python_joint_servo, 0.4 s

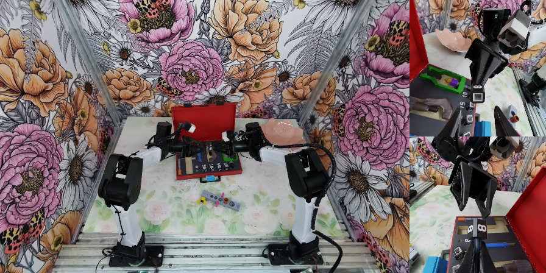R joints 18 116 71 17 -68 -31, 401 -10 167, 3 98 -17, 100 -1 9, 7. L joints -12 110 68 8 70 6, 396 59 183, 8 -98 -20, -89 -16 42, 38. Camera -137 54 881, 65 -1 -76, -1 -100 1
right.servo_j([0.319, 2.030, 1.244, 0.304, -1.189, -0.546])
right.gripper.move(0.007)
left.servo_j([-0.203, 1.912, 1.179, 0.146, 1.219, 0.107])
left.gripper.move(0.038)

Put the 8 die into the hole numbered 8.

right.servo_j([0.319, 2.030, 1.244, 0.308, -1.189, -0.543])
right.gripper.move(0.000)
left.servo_j([-0.231, 1.923, 1.172, 0.210, 1.190, 0.057])
left.gripper.move(0.039)
